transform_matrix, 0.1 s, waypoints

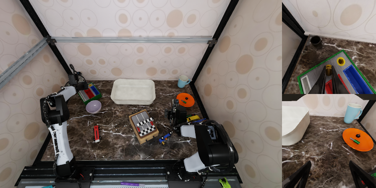R 389 -301 71, 87 -4 -50, -1 -100 6, 92. L 636 425 76, 76 12 -64, 16 -99 -1, 14. Camera -58 -53 795, 64 -2 -77, -1 -100 1
right matrix: 0.501 -0.009 0.865 0.389 0.046 -0.998 -0.037 -0.301 0.864 0.058 -0.500 0.071; gripper: 0.092
left matrix: 0.633 0.156 0.758 0.636 0.094 -0.988 0.124 0.425 0.768 -0.007 -0.640 0.076; gripper: 0.014

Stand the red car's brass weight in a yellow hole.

right matrix: 0.501 -0.009 0.866 0.390 0.045 -0.998 -0.037 -0.301 0.864 0.058 -0.500 0.072
left matrix: 0.627 0.160 0.762 0.636 0.097 -0.987 0.128 0.425 0.773 -0.007 -0.635 0.069; gripper: 0.000
